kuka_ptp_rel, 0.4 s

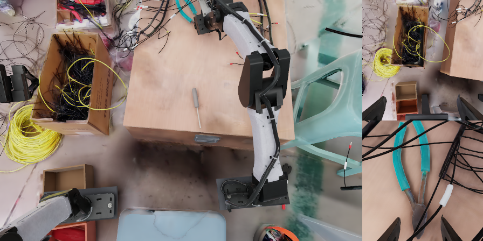R joints 8 150 131 -35 -5 -9, 631 -163 35, 56 18 -81, 32 -95 1, 51. L joints 12 77 98 -84 7 10, 273 309 312, 47 -2 -88, 0 -100 3, 92. Camera 51 -15 731, 28 -5 -96, -7 -100 3

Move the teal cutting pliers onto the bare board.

R: PTP_REL {A1 0.03, A2 0.01, A3 -0.21, A4 0.45, A5 -0.01, A6 0.04}
R: GRIP(50.3)
